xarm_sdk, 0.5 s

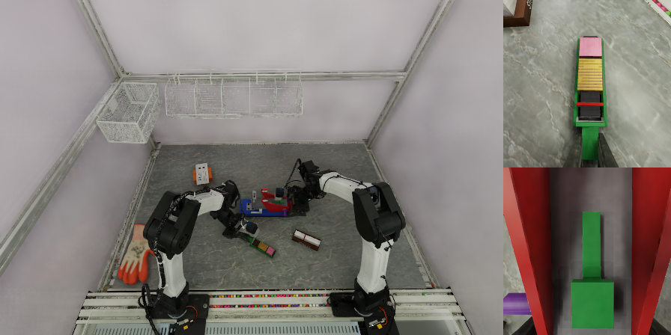R 355 -98 26, 0 50 -87, 100 -1 0, 72. L 224 75 21, -34 -59 -73, -86 50 0, 13. Camera -118 54 881, 63 0 -78, -1 -100 -1
right.set_servo_cartesian([355.3, -98.1, 25.7, -180.0, -29.8, 89.6])
right.set_gripper_position(668)
left.set_servo_cartesian([224.3, 74.6, 21.2, -179.7, -42.9, -120.5])
left.set_gripper_position(125)

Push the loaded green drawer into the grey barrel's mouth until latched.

right.set_servo_cartesian([355.3, -98.1, 25.7, -180.1, -29.8, 89.6])
right.set_gripper_position(295)
left.set_servo_cartesian([221.7, 78.5, 65.1, -181.9, -42.5, -118.2])
left.set_gripper_position(0)
